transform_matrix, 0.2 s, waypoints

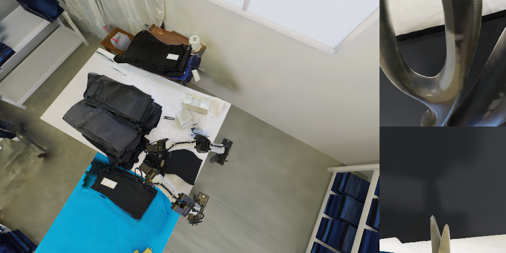R 382 31 108, -4 25 -97, -98 -20 -1, 8. L 362 109 111, 3 -26 -97, 99 14 0, 46. Camera 148 72 1364, 13 -26 -96, -89 -45 0
right matrix: 0.198 -0.979 -0.041 0.382 -0.946 -0.202 0.254 0.031 -0.257 -0.012 -0.966 0.108; gripper: 0.008
left matrix: -0.138 0.990 0.034 0.362 0.956 0.143 -0.258 0.109 -0.260 -0.003 -0.966 0.111; gripper: 0.046

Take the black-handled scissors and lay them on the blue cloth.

right matrix: 0.198 -0.979 -0.041 0.382 -0.946 -0.202 0.254 0.031 -0.257 -0.011 -0.966 0.108; gripper: 0.000
left matrix: -0.134 0.990 0.040 0.366 0.956 0.140 -0.259 0.107 -0.262 0.003 -0.965 0.107
